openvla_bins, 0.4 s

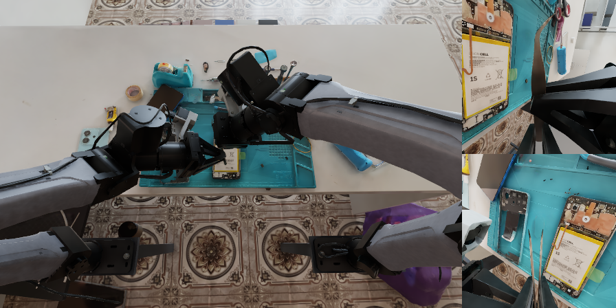R -25 -32 535, -50 21 84, 85 -4 52, 7. L -27 4 523, 86 0 52, 47 -44 -77, 8. Camera 585, 1 -36 -93

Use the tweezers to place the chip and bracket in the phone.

128 128 128 128 128 129 0 128 128 127 128 129 129 60
